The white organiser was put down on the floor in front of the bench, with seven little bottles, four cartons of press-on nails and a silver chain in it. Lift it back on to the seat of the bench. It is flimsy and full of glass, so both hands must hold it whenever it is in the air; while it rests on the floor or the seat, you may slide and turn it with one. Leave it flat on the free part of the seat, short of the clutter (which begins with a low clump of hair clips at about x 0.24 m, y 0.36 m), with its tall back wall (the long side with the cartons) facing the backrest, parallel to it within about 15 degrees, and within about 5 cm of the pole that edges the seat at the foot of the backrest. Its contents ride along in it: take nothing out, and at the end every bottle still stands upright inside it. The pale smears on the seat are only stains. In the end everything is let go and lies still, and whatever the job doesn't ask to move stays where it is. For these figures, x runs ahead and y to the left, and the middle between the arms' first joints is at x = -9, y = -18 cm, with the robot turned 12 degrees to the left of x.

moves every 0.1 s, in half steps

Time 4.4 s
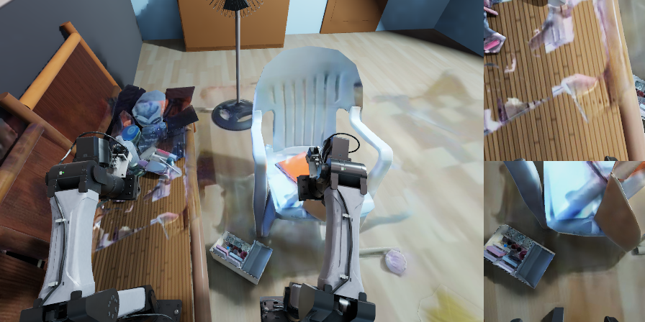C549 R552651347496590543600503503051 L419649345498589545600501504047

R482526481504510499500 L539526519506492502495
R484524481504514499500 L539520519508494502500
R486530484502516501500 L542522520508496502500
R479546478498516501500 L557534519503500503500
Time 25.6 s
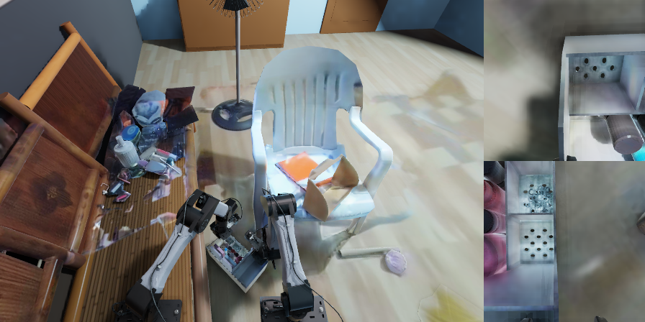C549 R519782346470591529568499573040 L474788364492599491572499431003

L503500497
L503500497
R500500500498498499460 L503500497
R500500500498498499460 L503500497
R501500498498498499484 L503500497
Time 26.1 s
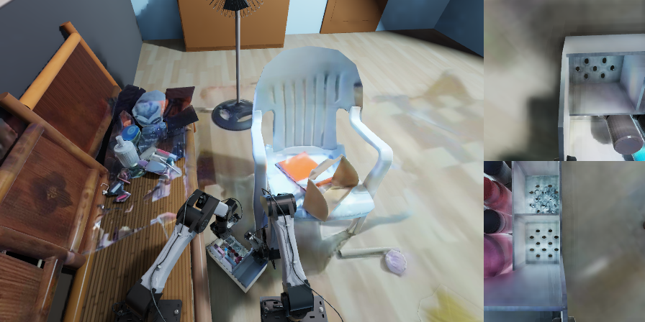C549 R519782345468591528568501574003 L474788364492599491572499430003

R505500505 L503500497
R505500505 L503500497
R503500505 L503500497
R503500505 L503500497
R503500505 L503500497
R503500505 L503500497
R503500505 L503500497
R503500505 L503500497
R503500505 L503500497
R501498504 L503500497
R501500502 L503500497
R503500505 L503500497
R503498505 L503500497
R503498505 L503500497
R501500502 L503500497
R503498505
R502492501 L502492494
R503486497499498498498 L502484494496498499498
R509466488497496497498 L505462489496496499498
R515446481495494497498 L510440484494494500498
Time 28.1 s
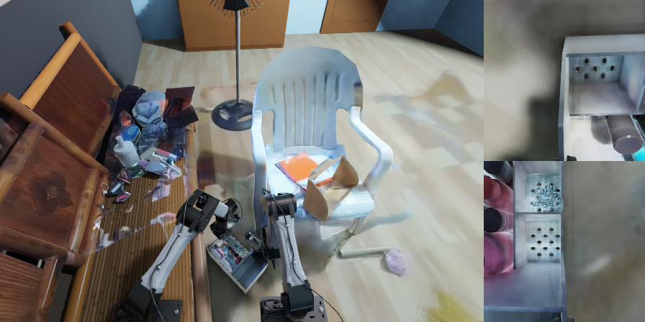C549 R519781343469592524567503574003 L475787363493599491572499430003

R528416479497490497498 L524408479493492502498
R539392486500486500498 L533380486495488505498
R542378490501486504498 L535358493498486508498
R541378486500486506498 L530352489497486510498
